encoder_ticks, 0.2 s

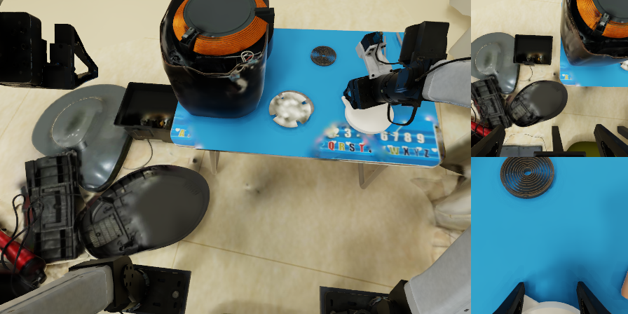R joints -4 118 71 -10 -15 -21, 485 -222 14, 53 22 -82, 36 -93 -1, 56. L joints 14 76 97 -84 7 11, 270 275 309, 47 0 -88, 1 -100 0, 95. Camera 62 3 560, 38 10 -92, 10 -99 -6
1999,3395,2856,1931,1879,1807,56,2207,2910,3149,1093,2123,2177,95

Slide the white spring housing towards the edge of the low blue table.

1972,3321,2757,1939,1875,1784,55,2207,2910,3149,1093,2123,2177,95
